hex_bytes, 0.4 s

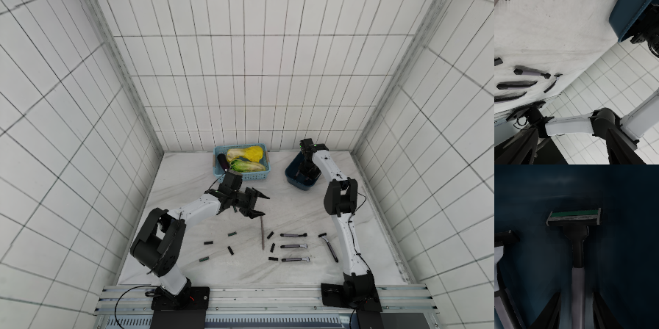R 322 874 666, 18 97 17, 74 -2 -67, 31. L 64 738 416, 86 50 7, 31 -64 70, 62. Camera 892, -1 76 65, 100 1 0

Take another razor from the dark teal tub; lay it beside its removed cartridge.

7FE81C8067EE8017F9FFF800800800800800800536
